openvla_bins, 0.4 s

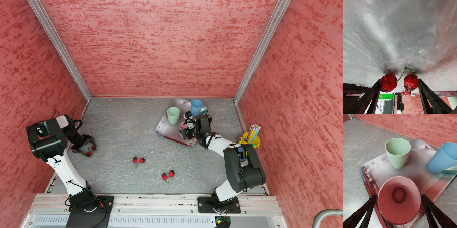R 93 82 947, -39 -13 91, 86 -40 31, 94. L -479 218 941, 38 71 60, 40 -71 58, 71. Camera 895, 1 -63 -77

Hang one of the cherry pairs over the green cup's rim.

133 134 84 127 128 130 255 182 85 116 164 129 154 163
